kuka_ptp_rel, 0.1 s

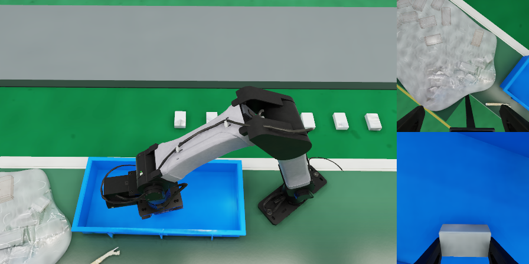R joints 62 110 75 -53 8 83, 179 -9 23, 13 -4 -99, -36 -93 -1, 54. L joints 12 77 98 -85 6 10, 275 354 295, 44 0 -90, 1 -100 0, 92. Camera -88 72 800, 42 -32 -85, -60 -80 0

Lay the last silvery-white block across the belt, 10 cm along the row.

R: PTP_REL {A1 0.01, A2 -0.71, A3 1.16, A4 -1.70, A5 0.00, A6 0.01}
R: GRIP(44.5)
